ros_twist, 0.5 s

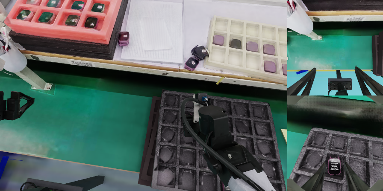R 356 -175 133, 65 13 -75, 19 -98 0, 43. L 277 347 312, 48 -1 -88, 0 -100 0, 92. Camera 170 -23 699, 40 6 -92, 14 -99 0

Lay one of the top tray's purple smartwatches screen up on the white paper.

right_twist: {linear: {x: -0.001, y: 0.001, z: -0.001}, angular: {x: 0.00, y: 0.00, z: 0.00}}
right_gripper: {position: 0.043}
left_twist: {linear: {x: 0.000, y: 0.000, z: 0.000}, angular: {x: 0.00, y: 0.00, z: 0.00}}
left_gripper: {position: 0.092}
